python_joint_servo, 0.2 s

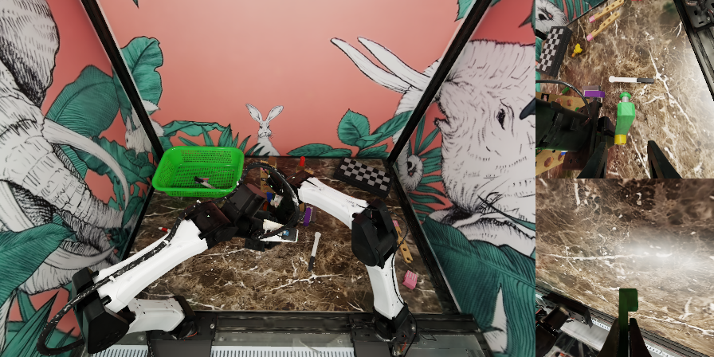R joints 42 122 104 -68 -25 39, 279 32 112, -22 36 -90, 1 -93 -37, 8. L joints -47 72 69 -48 17 55, 192 25 250, 19 -64 -74, -91 17 -38, 36. Camera -122 54 879, 64 0 -77, 1 -100 1
right.servo_j([0.729, 2.125, 1.819, -1.179, -0.433, 0.680])
right.gripper.move(0.008)
left.servo_j([-0.823, 1.255, 1.205, -0.835, 0.289, 0.954])
left.gripper.move(0.036)

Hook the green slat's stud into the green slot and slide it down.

right.servo_j([0.714, 2.126, 1.819, -1.236, -0.459, 0.676])
right.gripper.move(0.000)
left.servo_j([-0.852, 1.246, 1.188, -0.775, 0.256, 0.980])
